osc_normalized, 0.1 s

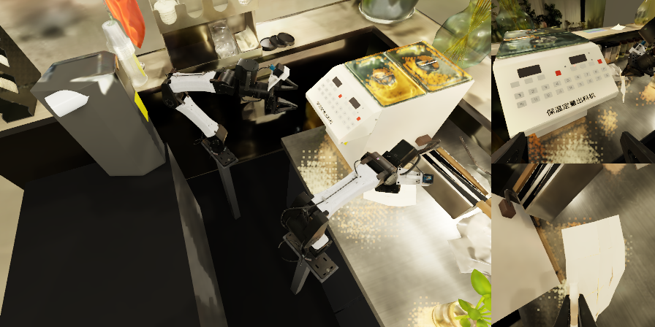R 314 -339 237, 59 -7 -80, -68 -58 -45, 9. L 226 59 388, 71 -68 -21, -70 -71 -4, 95. Camera -306 -462 1058, 28 49 -82, 80 -60 -8

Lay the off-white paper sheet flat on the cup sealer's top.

[-0.018, 0.056, 0.055, 0.031, -0.037, 0.013, 1.00, -0.015, -0.079, -0.025, -0.005, -0.009, -0.023, -1.00]
